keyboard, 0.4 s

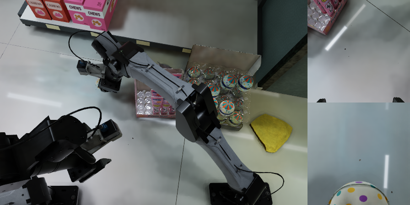R -153 719 376, -44 90 7, 13 -2 99, 47. L -111 547 104, 48 84 26, 48 0 -88, 66. Camera 785, 3 92 39, 100 -3 0

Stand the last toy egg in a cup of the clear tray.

R> d82 r69 w27 k10 e19 j10 x7 L> x1
